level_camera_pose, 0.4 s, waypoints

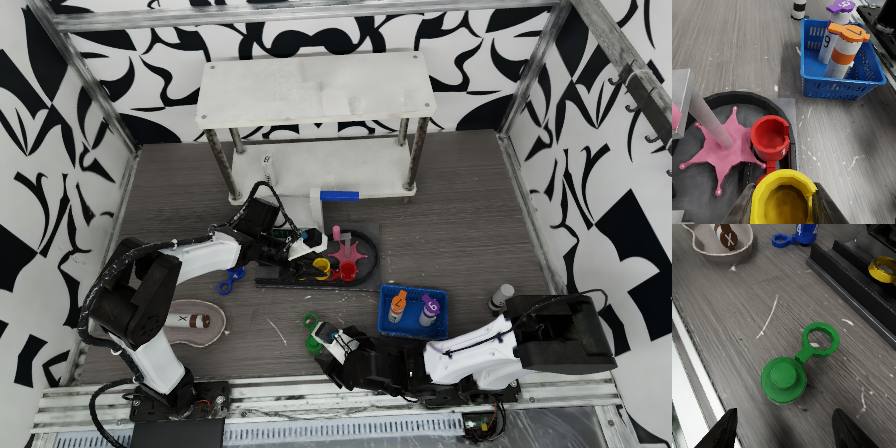R -34 870 227, -67 59 45, 55 -1 83, 66. L -52 840 406, 85 53 -5, -4 -4 -100, 38. Camera 933, -2 85 53, 100 2 0
R492717307433559545555499583066 L487710352585553495496496400038

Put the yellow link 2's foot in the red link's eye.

R491717307433559545555498583066 L488711354586550495494499400028
